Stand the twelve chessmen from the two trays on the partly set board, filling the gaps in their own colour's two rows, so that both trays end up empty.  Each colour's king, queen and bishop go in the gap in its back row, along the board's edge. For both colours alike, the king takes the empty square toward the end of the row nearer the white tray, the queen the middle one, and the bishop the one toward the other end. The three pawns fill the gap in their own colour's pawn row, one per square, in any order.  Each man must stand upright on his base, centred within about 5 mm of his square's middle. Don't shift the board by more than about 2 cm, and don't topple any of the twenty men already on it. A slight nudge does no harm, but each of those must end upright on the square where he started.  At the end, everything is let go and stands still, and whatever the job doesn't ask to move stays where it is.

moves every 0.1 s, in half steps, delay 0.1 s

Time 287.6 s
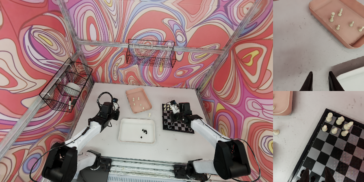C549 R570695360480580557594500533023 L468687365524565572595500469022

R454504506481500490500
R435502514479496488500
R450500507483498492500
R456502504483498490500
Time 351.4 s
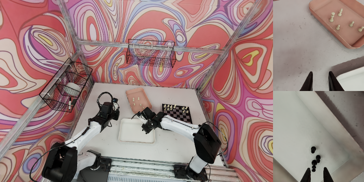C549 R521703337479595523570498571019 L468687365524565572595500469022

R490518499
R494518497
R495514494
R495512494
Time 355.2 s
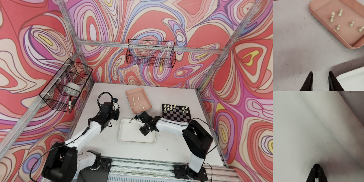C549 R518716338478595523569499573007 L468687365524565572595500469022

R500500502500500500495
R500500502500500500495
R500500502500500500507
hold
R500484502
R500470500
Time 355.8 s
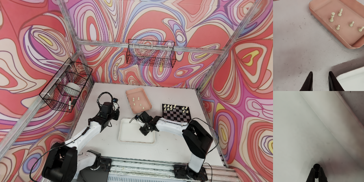C549 R518716338478595523569499573007 L468687365524565572595500469022

R498448500
R498428502
R507396505504504502500
R518372504504508504500
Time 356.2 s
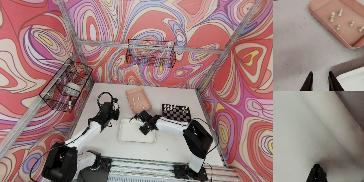C549 R518713338479595521568499573007 L468687365524565572595500469022

R547380504504516504500
R571402504502522502500
R591430504500528498500
R599456503498532496500
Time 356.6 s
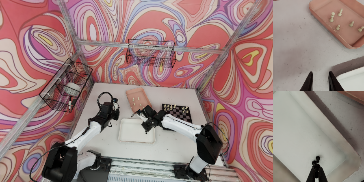C549 R522698339478594525573499569007 L468687365524565572595500469022

R602474499498532496500
R608486496498534496500
R582486496500526496500
R578484499502526498500
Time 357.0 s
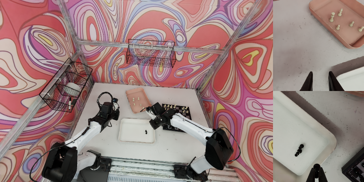C549 R537695340482595526583500556007 L468687365524565572595500469022

R580484501504526498500
R597486501502530498500
R579484503504526500500
R577484503504524498500
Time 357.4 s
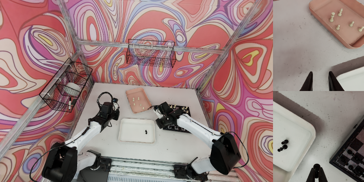C549 R548695341486595528589500545007 L468687365524565572595500469022

R580488499502526498500
R595488501502530498500
R578488499502524498500
R574488497502522498500
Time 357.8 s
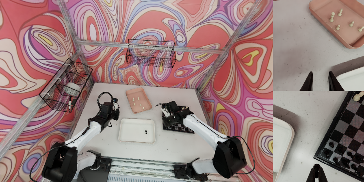C549 R561694343490595530595500531007 L468687365524565572595500469022

R578490495502524498500
R590490496502528498500
R574488495502522498500
R570492496502518498500
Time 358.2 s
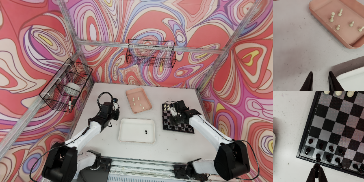C549 R573694344495595531599500517007 L468687365524565572595500469022

R568496494502518498500
R574498493502520498500
R558494497502516498500
R542496500504510498500
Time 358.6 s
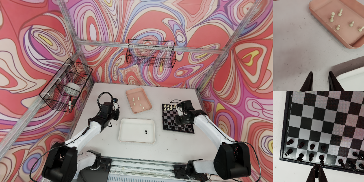C549 R584695344499595530600499504007 L468687365524565572595500469022

R534500501504508498500
R532504499504506498500
R528506499504506498500
R524506500504504498500
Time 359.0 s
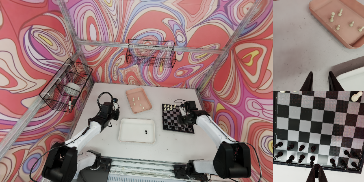C549 R589696344502595531600499499007 L468687365524565572595500469022

R516502503
R514504503
R510508501504502500500
R510516499
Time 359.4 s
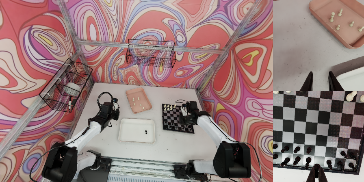C549 R591697345502595532600499497007 L468687365524565572595500469022

R508514499
R506508501
R504500504
hold
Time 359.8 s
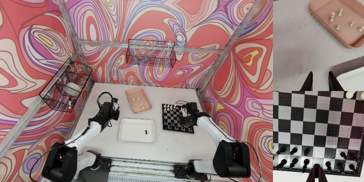C549 R592699344503595532600499496007 L468687365524565572595500469022

hold
R504500498
hold
hold
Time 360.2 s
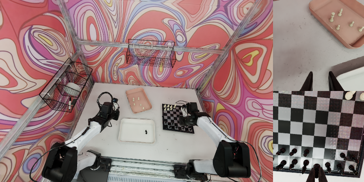C549 R592700345503595532600499496007 L468687365524565572595500469022

hold
R500496500
R500496500
R500496500
R500496500
R500496500
R500496500
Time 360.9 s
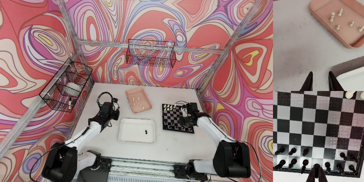C549 R592700344503595532600499496007 L468687365524565572595500469022

hold
hold
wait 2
R501514506
R503528512
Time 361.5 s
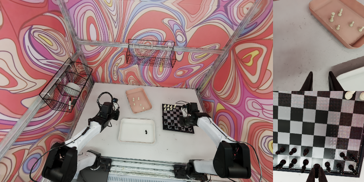C549 R592700344503594533600499496007 L468687365524565572595500469022

R503540512
R501546512
R501542510
R499530510
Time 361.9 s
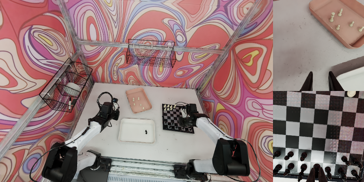C549 R593704345503595533600499496007 L468687365524565572595500469022

R501524510
R501524508
R500528504
R500526502
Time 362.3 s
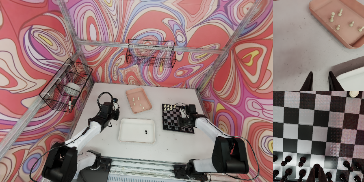C549 R593707346503594534600499496007 L468687365524565572595500469022

R500526502
R500526502
R500522500
R500518500
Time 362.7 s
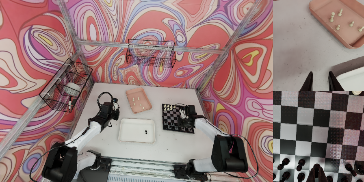C549 R593709346503594534600499496007 L468687365524565572595500469022

R498514502
R500514502
R500514500
R500514498
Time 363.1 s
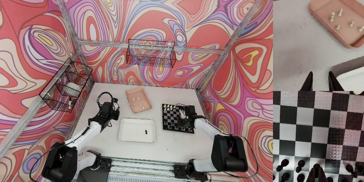C549 R593709346503594534600499496007 L468687365524565572595500469022

R500510498
R500506500
hold
hold
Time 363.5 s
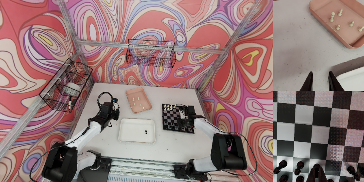C549 R593711346503594533600499496007 L468687365524565572595500469022

hold
hold
R500500500498500500514
R500498500500500500512
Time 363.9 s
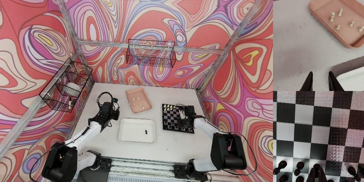C549 R593711346503595532600499496009 L468687365524565572595500469022

R500498500500500500507
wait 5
R500484500
R500470500
R500450502
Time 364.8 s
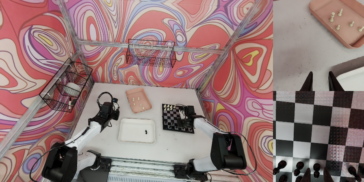C549 R593711346503595531600499496019 L468687365524565572595500469022

R501432506
R490414503502498500500
R479408494
R452426482496490498500
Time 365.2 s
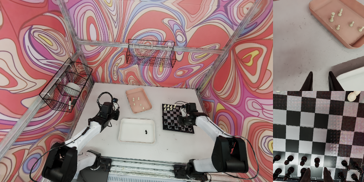C549 R593702347503594533600499496019 L468687365524565572595500469022

R429450470492486499500
R418472465490484499500
R420484465490488499500
R423484473494490497500
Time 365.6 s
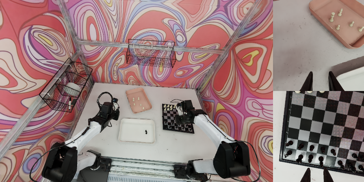C549 R581695344498595530600500507019 L468687365524565572595500469022

R422486477498490496500
R449484487
R451488487500496498500
R443490487498494496500
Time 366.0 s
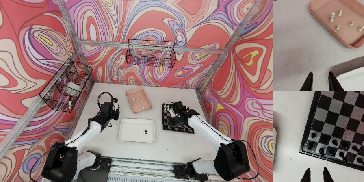C549 R569695340496596526599500517019 L468687365524565572595500469022

R424492485498490496500
R441494489498494496500
R447498489498496496500
R443498487497494494500
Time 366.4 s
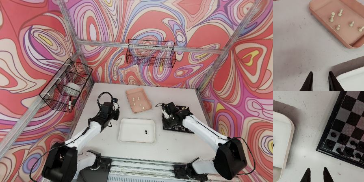C549 R558694337493597525597500525019 L468687365524565572595500469022

R426498485497490494500
R443498487498492496500
R447500489497494494500
R441500487497494494500
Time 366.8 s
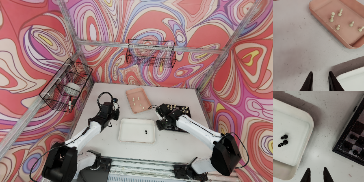C549 R547695335492597522595500532019 L468687365524565572595500469022

R422500485497490494500
R442500485498492496500
R449508487497494494500
R453514488497496494500
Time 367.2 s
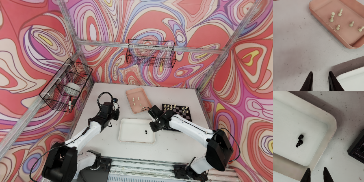C549 R537696332492598520592500539019 L468687365524565572595500469022

R447518489497494494500
R455514488500494496500
R467514495
R474516502502500500500
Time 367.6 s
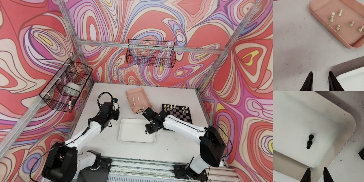C549 R530699330493598516590499544019 L468687365524565572595500469022

R474518504
R476520502504500500500
R478516502504500500500
R484510501
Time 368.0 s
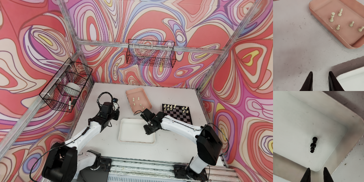C549 R528701330493598516589499545019 L468687365524565572595500469022

R490516501
R492518501
R494524499
R496524496
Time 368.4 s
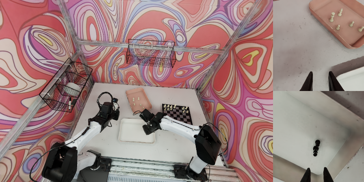C549 R526702331491598517589500545019 L468687365524565572595500469022

R499522494
R499516494
R501514494
R501514494
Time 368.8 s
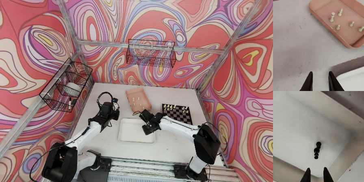C549 R525704331491598518589500545019 L468687365524565572595500469022

R503514494
R504512496
R504508498
hold
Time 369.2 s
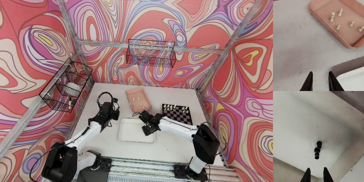C549 R525705330492598517589499545019 L468687365524565572595500469022

hold
hold
hold
R496512504
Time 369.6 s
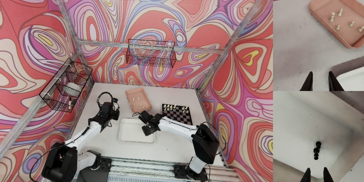C549 R525705330493598518590498544019 L468687365524565572595500469022

R493522509
R493520509
R495522507
R497518506
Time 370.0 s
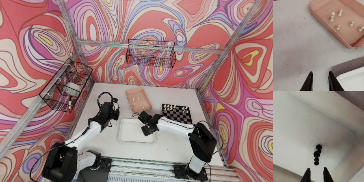C549 R525708331494598517590498544019 L468687365524565572595500469022

R498520504
R498516504
R497514506
R497514506
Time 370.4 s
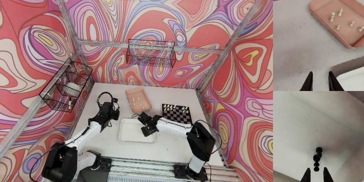C549 R525711331494598517590498544019 L468687365524565572595500469022

R498514504
R500514504
R498512504
R498508504
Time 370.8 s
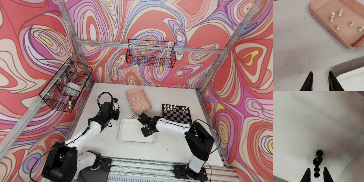C549 R525714331494598518590498544019 L468687365524565572595500469022

R498504504
hold
hold
hold
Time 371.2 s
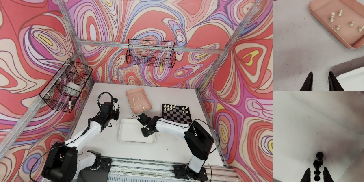C549 R524715331494598518590498544019 L468687365524565572595500469022

hold
R500500502500498500495
R500500502500498500495
R500500502500498500494
R500498502500498500495
R500498500500498500495
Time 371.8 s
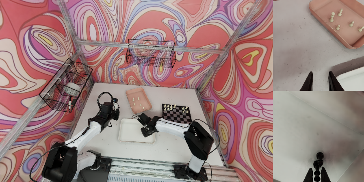C549 R524715331494598518590498544012 L468687365524565572595500469022

R498498500500498500495
R498498500500498500495
R500498500500500500495
R500498500500500500495
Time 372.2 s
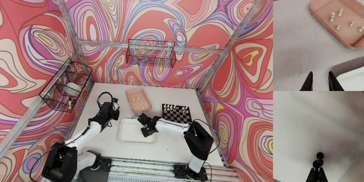C549 R524715331494598518589498545007 L468687365524565572595500469022

R500498500498500500495
R500498500498500500507
hold
R498484498
R498472498
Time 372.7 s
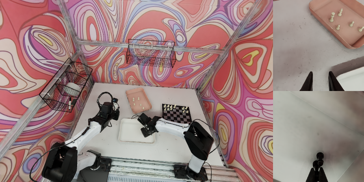C549 R524715331494598518589498545008 L468687365524565572595500469022

R496454500
R496440500
R504414500
R512394499502502504500
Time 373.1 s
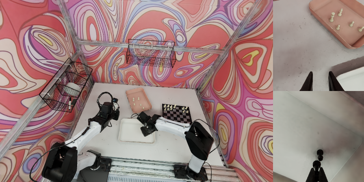C549 R524711331495599516589497545008 L468687365524565572595500469022

R544386500502510504500
R579394503502516504500
R603428503498520500500
R606456500498520500500
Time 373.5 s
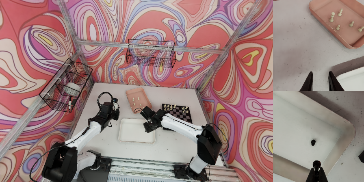C549 R530696333494598519591498540008 L468687365524565572595500469022

R598480493496518498500
R597494487496516498500
R594494491498516500500
R592494496500516502500
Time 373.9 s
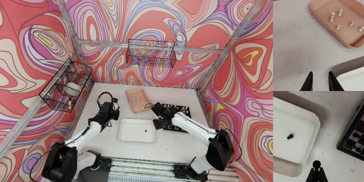C549 R546693335497598519596497529008 L468687365524565572595500469022

R590492498500516502500
R588494498500516502500
R588496496500516502500
R588496496500514502500
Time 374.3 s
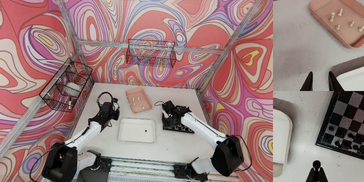C549 R561692336499598519598497518008 L468687365524565572595500469022

R588498496500514502500
R586498496500514502500
R582502494500512502500
R572504493500510502500
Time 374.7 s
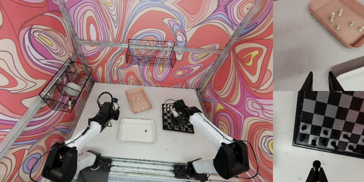C549 R576692337502598519600497507008 L468687365524565572595500469022

R560506494500508504500
R542504496
R530506497502502504500
R522510500504502504500
